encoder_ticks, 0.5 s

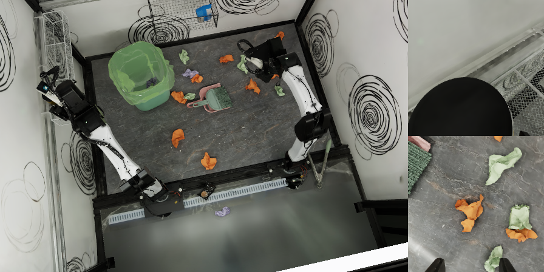R joints 7 104 101 -66 -5 -34, 413 -238 207, 35 13 -93, 65 -74 14, 43. L joints 25 92 110 -49 -23 -14, 372 554 399, 54 68 -50, 79 -62 2, 69. Camera -103 135 1350, 24 -6 -97, -21 -98 1
2126,3230,3196,1302,1994,1655,43,2327,3100,3296,1491,1790,1884,69

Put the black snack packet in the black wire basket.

2126,3230,3196,1302,1994,1655,44,2105,2984,3354,1249,1720,1840,69
